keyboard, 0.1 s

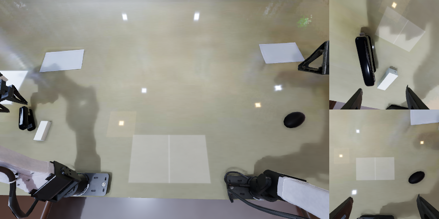R 365 245 214, 1 88 47, 100 0 -3, 92. L -567 447 215, 8 99 -6, 89 -5 46, 61. Camera 555, -1 91 40, 100 1 0

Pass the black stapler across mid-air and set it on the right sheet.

L> a4 f4 k1 x1
